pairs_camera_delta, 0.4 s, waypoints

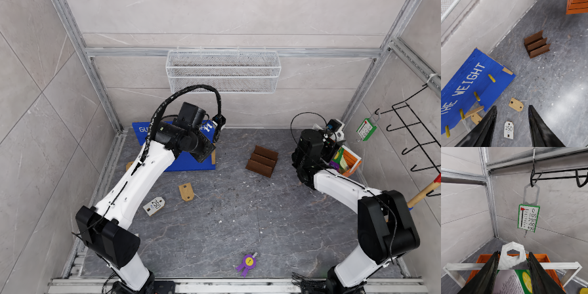R 412 -31 829, 84 -39 37, 54 64 -54, 43. L -51 -2 782, 28 10 96, 68 68 -26, 46. Camera 891, 1 -64 -77

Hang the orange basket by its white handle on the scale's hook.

R: position x=+34 y=+10 z=+25 rotation rx=-0.1 ry=+0.8 rz=+0.9 grip=-43 | L: rotation rx=+0.1 ry=+0.0 rz=+0.0 grip=-1
